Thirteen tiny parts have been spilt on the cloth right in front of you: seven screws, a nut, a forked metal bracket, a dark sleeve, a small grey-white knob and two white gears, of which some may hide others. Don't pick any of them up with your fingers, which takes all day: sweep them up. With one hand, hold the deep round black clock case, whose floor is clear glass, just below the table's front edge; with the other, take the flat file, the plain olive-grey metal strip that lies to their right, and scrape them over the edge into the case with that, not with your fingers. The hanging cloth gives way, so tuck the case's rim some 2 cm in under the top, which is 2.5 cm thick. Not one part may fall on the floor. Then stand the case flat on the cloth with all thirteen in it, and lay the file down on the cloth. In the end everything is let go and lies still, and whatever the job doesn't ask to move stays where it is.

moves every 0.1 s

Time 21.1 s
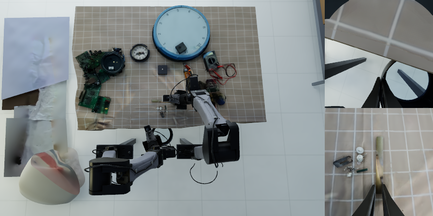C584 R513706281445584505499493600015 L484720231484594531592503539006

R506501483502501491490
R506501482501501491490
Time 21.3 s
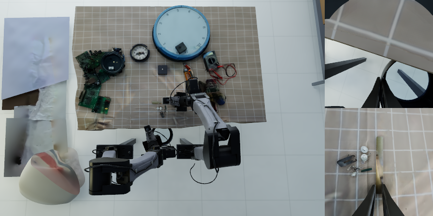C584 R513706278447584507498491600015 L484720231484594531592503539006

R505501481500501492490
R505501481500502492490
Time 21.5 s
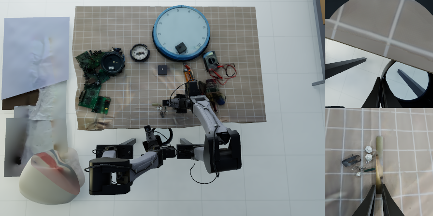C584 R513706275448585507498490599015 L484720231484594531592503539006

R505501480499502493490
R505501480499502493490
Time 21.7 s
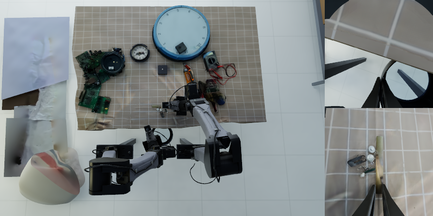C584 R513706273448585507497490599015 L484720231484594531592503539006

R505501480499502494490
R505501479499502494490
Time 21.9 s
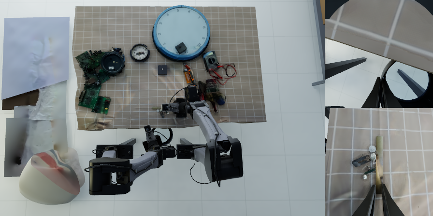C584 R513706270449586508498490599015 L484720231484594531592503539006

R505501479499502494490
R505501479498502494490
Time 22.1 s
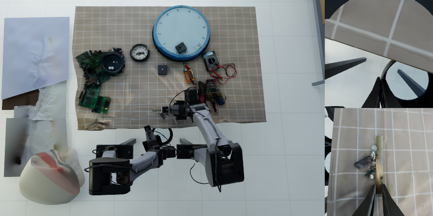C584 R513706267449586508498489599015 L484720231484594531592503539006

R504501479498502494490
R505501479498502494490
